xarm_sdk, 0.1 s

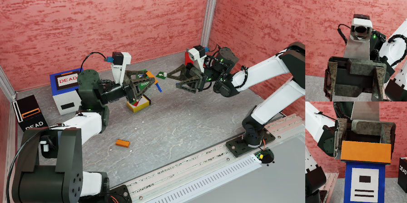R 182 -45 271, -2 99 15, 100 2 -1, 62. L 189 51 308, 2 -99 14, -100 -1 10, 51. Camera -322 261 701, 68 -30 -67, -41 -91 -1
right.set_servo_cartesian([181.9, -45.2, 271.4, -4.2, -81.6, -84.5])
right.set_gripper_position(555)
left.set_servo_cartesian([188.6, 50.9, 308.0, 36.0, -80.3, 54.7])
left.set_gripper_position(459)

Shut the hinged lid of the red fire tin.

right.set_servo_cartesian([185.6, -43.6, 261.4, -31.9, -82.2, -57.0])
right.set_gripper_position(563)
left.set_servo_cartesian([188.6, 50.9, 307.8, 35.5, -80.4, 55.2])
left.set_gripper_position(367)
